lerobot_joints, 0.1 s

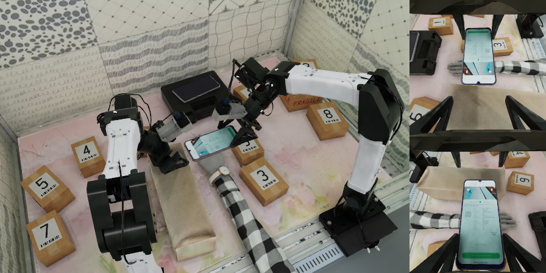R joints 25 101 82 -49 -39 -58, 317 -44 174, -2 69 -72, 100 0 -2, 74. L joints -14 98 82 -61 42 71, 316 113 187, -1 -69 -72, -100 0 2, 91. Camera -186 270 909, 56 -27 -78, -43 -90 0
{"right_j1.pos": 24.9, "right_j2.pos": 100.6, "right_j3.pos": 81.6, "right_j4.pos": -49.5, "right_j5.pos": -39.2, "right_j6.pos": -57.9, "right_grip.pos": 81, "left_j1.pos": -13.6, "left_j2.pos": 97.5, "left_j3.pos": 81.9, "left_j4.pos": -61.5, "left_j5.pos": 41.9, "left_j6.pos": 71.0, "left_grip.pos": 99}

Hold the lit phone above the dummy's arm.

{"right_j1.pos": 24.8, "right_j2.pos": 100.7, "right_j3.pos": 81.4, "right_j4.pos": -49.5, "right_j5.pos": -38.9, "right_j6.pos": -57.9, "right_grip.pos": 36, "left_j1.pos": -14.6, "left_j2.pos": 97.6, "left_j3.pos": 81.4, "left_j4.pos": -60.0, "left_j5.pos": 41.5, "left_j6.pos": 69.5, "left_grip.pos": 100}
